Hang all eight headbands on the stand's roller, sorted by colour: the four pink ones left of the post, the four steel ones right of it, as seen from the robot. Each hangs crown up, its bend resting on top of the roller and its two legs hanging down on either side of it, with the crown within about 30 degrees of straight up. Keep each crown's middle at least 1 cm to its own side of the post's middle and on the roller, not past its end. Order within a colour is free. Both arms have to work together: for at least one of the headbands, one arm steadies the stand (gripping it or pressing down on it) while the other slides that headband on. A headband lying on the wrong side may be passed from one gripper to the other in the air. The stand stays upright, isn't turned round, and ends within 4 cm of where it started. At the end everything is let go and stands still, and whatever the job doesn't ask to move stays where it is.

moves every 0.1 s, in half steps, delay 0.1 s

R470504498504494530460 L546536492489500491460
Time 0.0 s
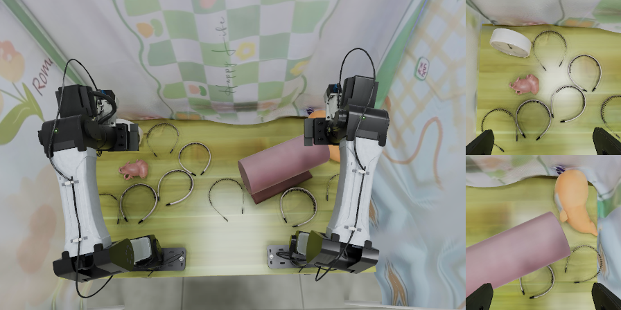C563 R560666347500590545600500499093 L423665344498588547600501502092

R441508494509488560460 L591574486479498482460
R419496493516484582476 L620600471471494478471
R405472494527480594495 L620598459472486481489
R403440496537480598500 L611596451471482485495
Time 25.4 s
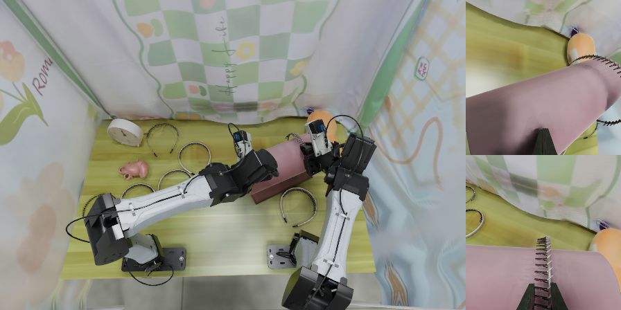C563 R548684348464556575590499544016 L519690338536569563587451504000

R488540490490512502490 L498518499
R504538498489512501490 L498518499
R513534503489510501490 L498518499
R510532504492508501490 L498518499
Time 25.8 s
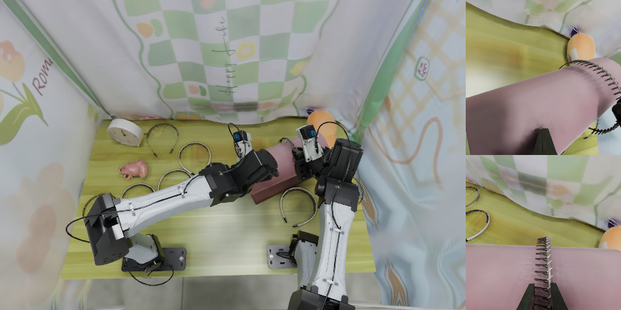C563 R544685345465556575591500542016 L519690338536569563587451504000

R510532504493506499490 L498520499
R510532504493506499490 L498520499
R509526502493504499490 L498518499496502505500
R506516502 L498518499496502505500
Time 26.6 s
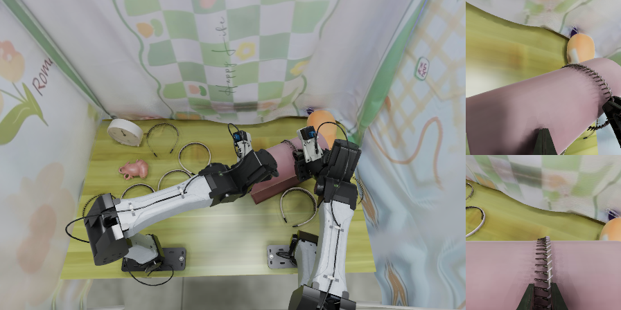C563 R545689346467559574592502539016 L519690338537568563587450503000

L500520497496502505500
L498520499496502505500
R500498497500500500514 L498518499496502505500
R501494496500500500511 L500516497496502505500
R506484484501500498508 L498498499495502506500
R509472474 L498482499495502506500
R509460474 L491458511498506511500
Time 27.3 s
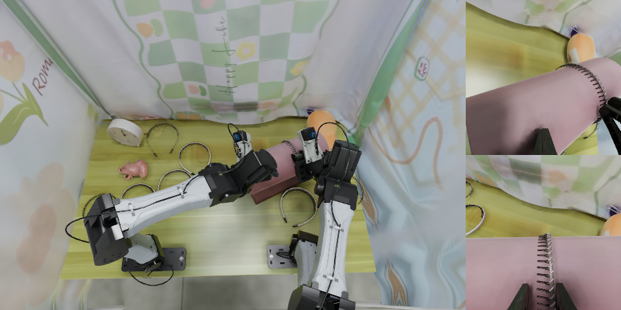C563 R546691344468561573593504538027 L519690337536569563587452504000

R504446483510494498500 L489440525501508514500
R492446493510492498500 L461448554504518530540
R483452498508492499500 L434456586506526542540
R451442502499494507521 L401476597501540557524
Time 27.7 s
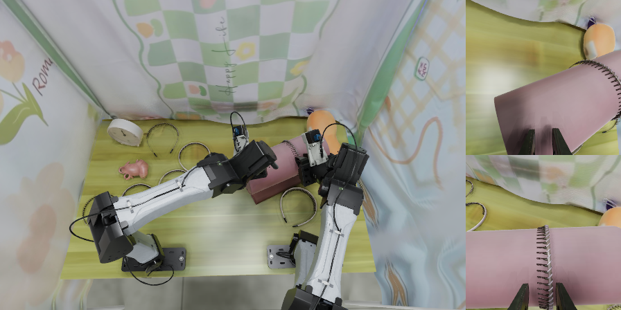C563 R547687341469562572593504537027 L512689340525578557595468503028

R419430502490496515521 L386490595498552564500
R393408495483504523511 L377496581489562562500
R384400487478514529500 L374498573483568559500
R386396473475522532500 L375510559478572550500
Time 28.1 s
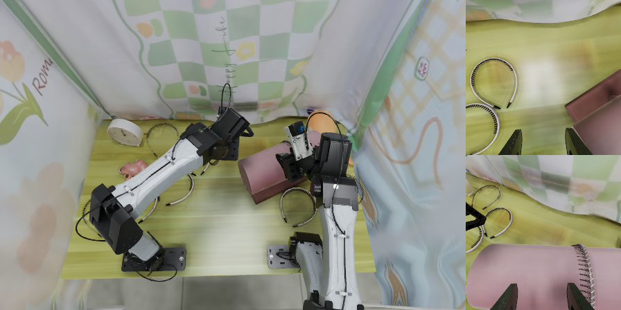C563 R531677339458563565588511546047 L488693352504590544599502487041

R392394463476530534500 L377522550475574542500
R407392452479534537500 L379542533468576531500
R418392445482536540500 L378558522466576524500
R462426470487536531500 L377572499461578514500
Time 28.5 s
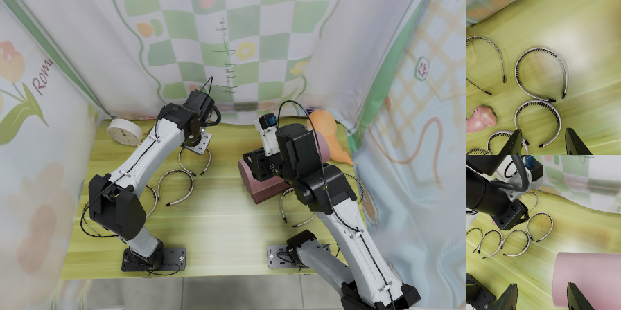C563 R508662330447564556584530544047 L464700358493596526588518457041

R497456495493532520500 L375580482458578506500
R516478509496526510500 L387572471461576496500
R512480505500514506500 L401562468468572488500
R507480501502508504500 L445534481482556487500
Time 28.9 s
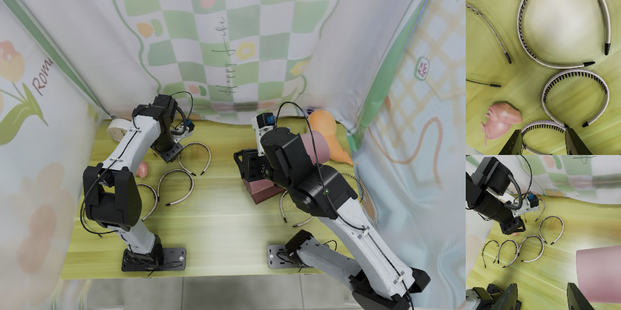C563 R505657328449562559586541532047 L441715353493600503571507429041

R507480498 L481510497494538489500
R504484498 L502494510502522491500
R503490500 L507492514504512493500
R500494500 L507492514505508494500
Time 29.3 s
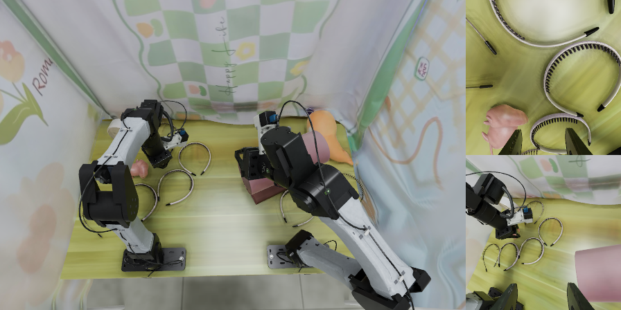C563 R505655329450562560586541529047 L436718351496600497558499418041

L504492514505504494500
L504492511504502495500
L502492510
L501492511
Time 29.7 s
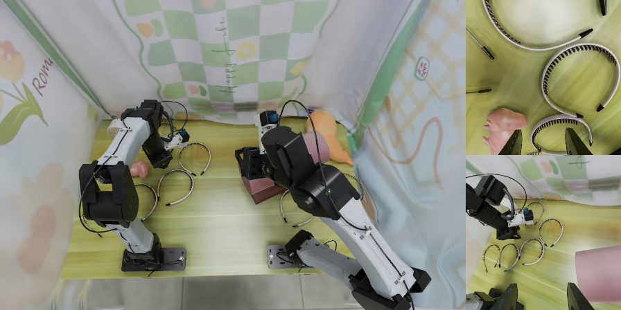C563 R505655329450561561586542529047 L437718350499600497555498416041

L498492511
L498492509
L498496506
L497498503
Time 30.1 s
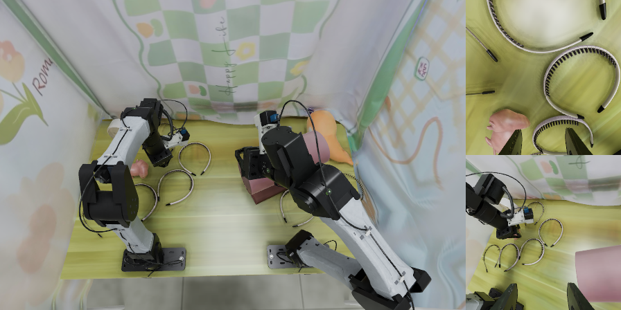C563 R505655329450561561586542529047 L437718352499600498555499416041

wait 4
L498542496
L497586492
L496610478494498500500
L496610462487498500500
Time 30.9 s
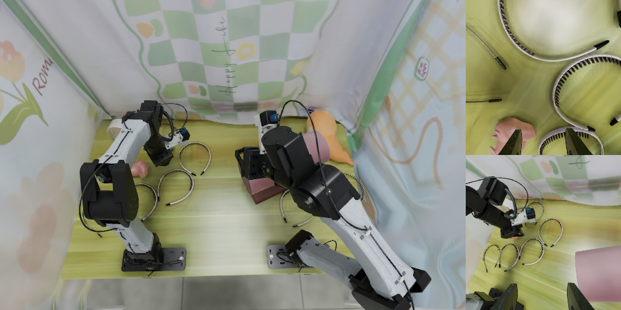C563 R505655329450561561586542529047 L437724354499600503555503417041

L498584472492498501500
L498566477492500501500
L500552482494500500500
L500546482494500500500
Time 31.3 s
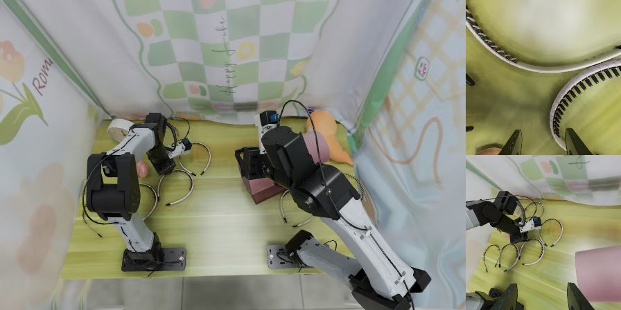C563 R505655329450561561586542529047 L436736352499600500556501417041

L500532479494500500500
L500522479494500500500
L500516482
L499514483
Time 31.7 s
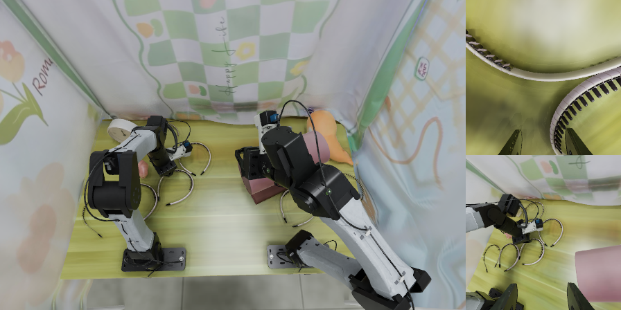C563 R505655329450561561586542529047 L436739352499600500556500417041

L500514482
L499512486
L501506493
hold
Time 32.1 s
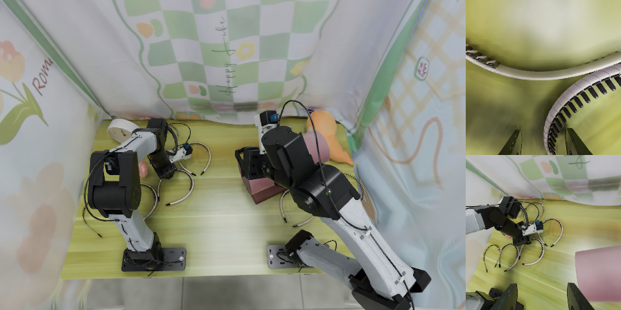C563 R505655329450561561586542529047 L436741350499600498556499417041

hold
hold
L500500500499500502460
L500500500500500500460
L500500500500500500484
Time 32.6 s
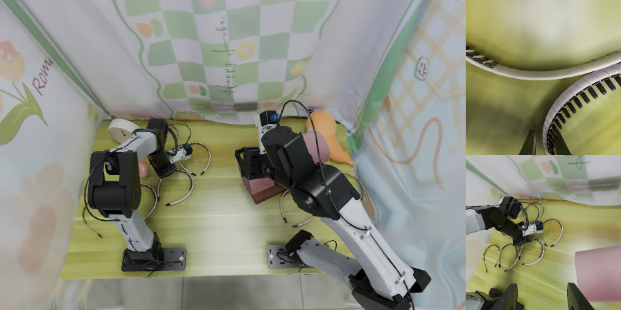C563 R505655329450561561586542529047 L436741350499600498556499417010

hold
L500492500
L500486500
L506456500503500497497
L512426505505500494497
L540388508522506477497
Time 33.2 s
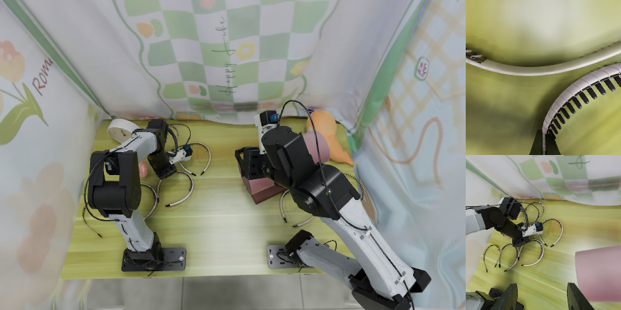C563 R505655329450561561586542529047 L436740347499600494556495417003

L568358522541508459497
L598342506552516439497
L620344487554524428497
L627350475553534424497
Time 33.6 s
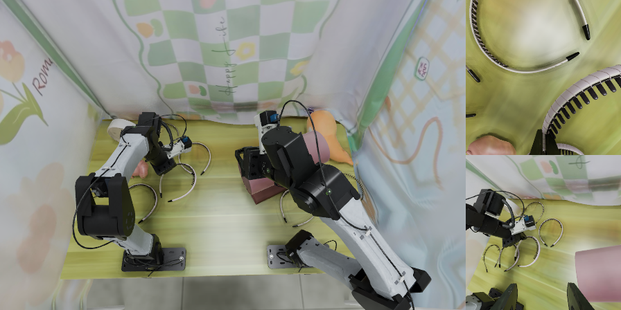C563 R505655329450561561586542529047 L444721348517598512554501416003

L629354474548542423497
L623346492550548424497
L616338503550550427497
L607320508556554429497
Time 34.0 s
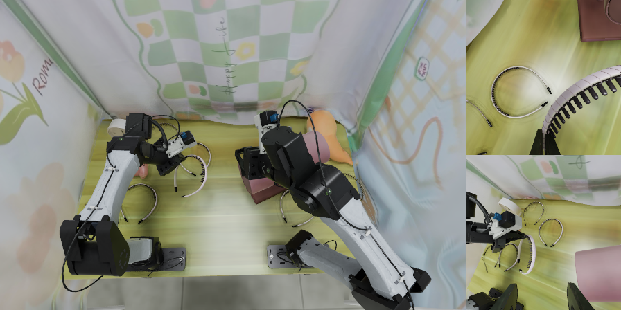C563 R505655329450561561586542529047 L460701347553580529541506409003

L600296504562556432497
L579324491553548445497
L557360480541538459497
L538408477526526473497
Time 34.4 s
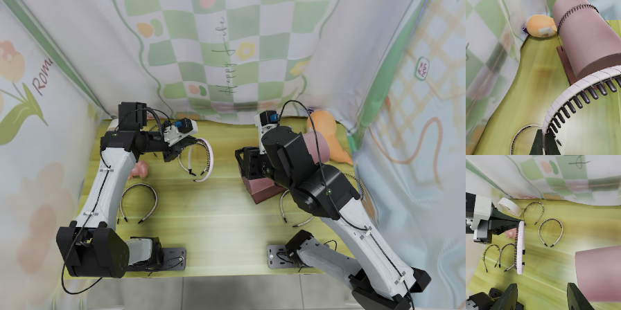C563 R505655329450561561586542529047 L472679350579552532526518405003

L526434483520518483497
L519448484516514490497
L513452488517510493497
L512456489515508495497
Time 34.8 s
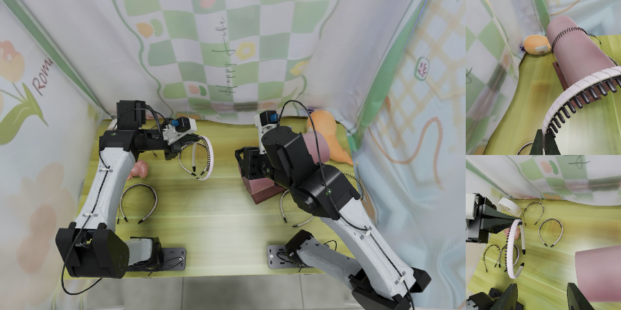C563 R505655328450561561586541529047 L474675349584545529521520405003

L512458489514508496497
L511464491511506496497
L507478492508504497497
L502492494
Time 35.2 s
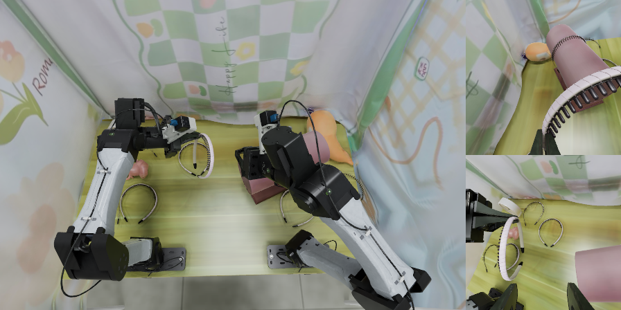C563 R505655328450561561586541529047 L476670349586542529519526405003

hold
hold
L499504502
L499504502
hold
L499504502
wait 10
R463492500501502498500
R425484498503506497500
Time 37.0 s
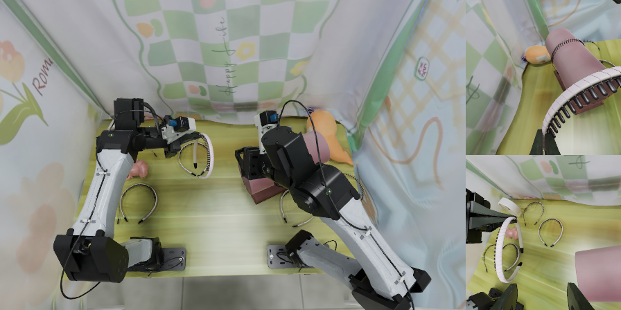C563 R504654328449561560586541531047 L476669348587541529519527405003

R413484506504512498500
R422494523504524498500
R446506538504526501500
R464506545506524505500
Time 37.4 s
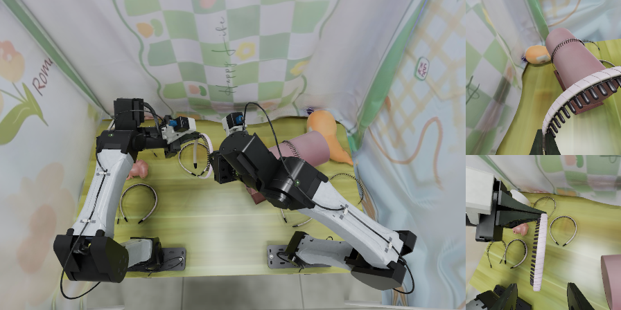C563 R488655327450564558586537534047 L476669348587541529519527405003

R478516550505518507500
R478530550503512503500
R490536533498508499500
R500538521497508495500
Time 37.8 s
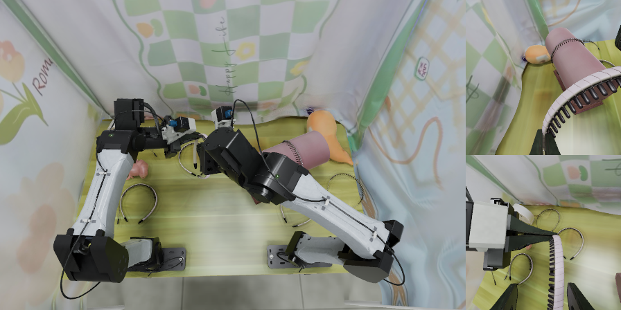C563 R482655333450559564586540530047 L476669348587541528519527405003

R504526511498506496500
R505520510497506497500
R505520510497506497500
R505520510497506497500
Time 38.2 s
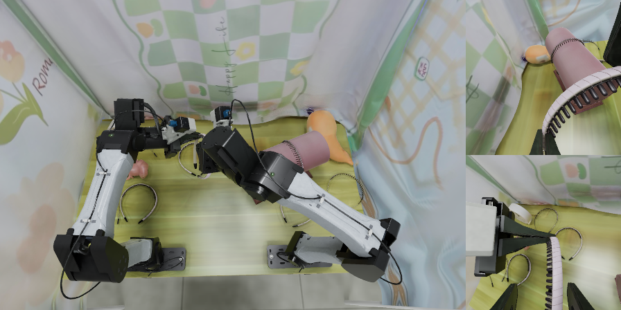C563 R481656334451560564587539530047 L476669348587541528519527405003

R503518508
R505510507
R503504505
R503500503
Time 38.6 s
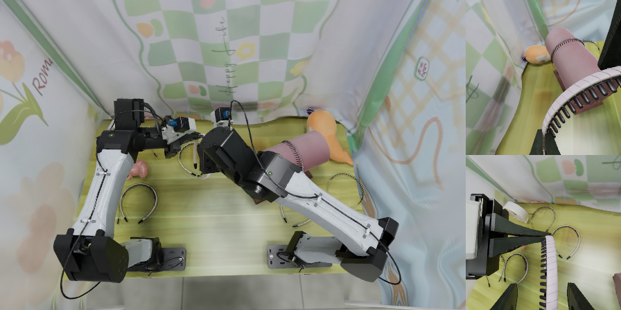C563 R481658335453561563588538528047 L476669348587541528519527405003

hold
hold
hold
hold
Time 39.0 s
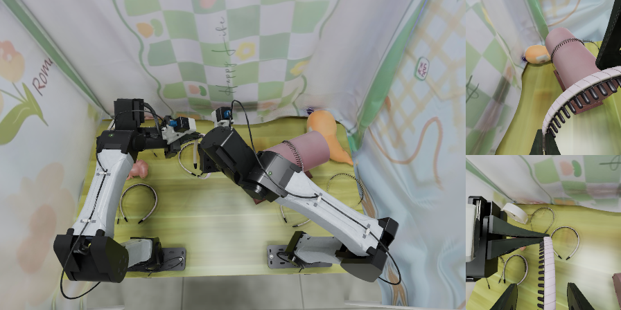C563 R482658335453561564588539527047 L476669348587541528519527405003

R500500500500498500460
R500500500500498500460
R500500500500498500475
R497500497502498501485
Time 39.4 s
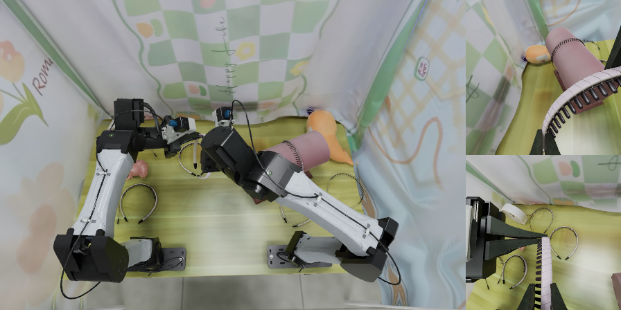C563 R482659335454561564588538527015 L476669348587541529519527405003

R497500497500498500485
R497498497500498500485
R497498497
R497498497
R497498497
R497498497
R498498499
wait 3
L497498497500500500529
L493496496500500500529
